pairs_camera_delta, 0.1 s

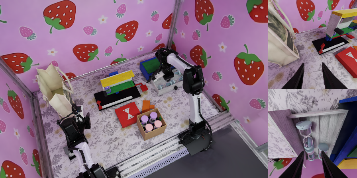R 232 -77 1255, 16 50 85, -34 -78 53, 43. L -288 149 1026, 0 -52 85, 100 -1 -1, 45. Camera 1096, -1 -56 -83

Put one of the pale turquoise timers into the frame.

R: position x=+4 y=+18 z=+5 rotation rx=-3.9 ry=+1.4 rz=-5.1 | L: position x=+0 y=+0 z=+0 rotation rx=-0.1 ry=+0.0 rz=+0.0 grip=+1
